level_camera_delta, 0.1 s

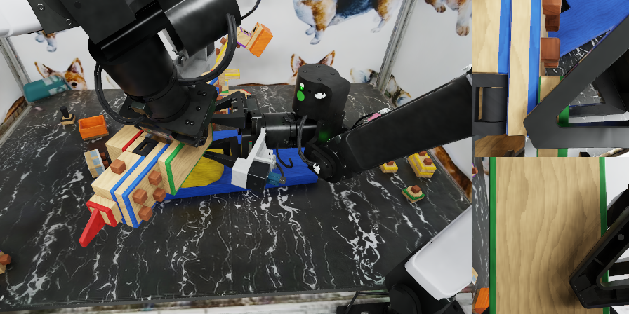R -54 284 371, -100 -1 -9, 1 -100 -1, 64. L -66 260 342, 16 87 47, 93 2 -36, 40. Camera 505, 0 67 74, 100 0 0

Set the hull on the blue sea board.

R500500500500500500460 L503503500500502499499
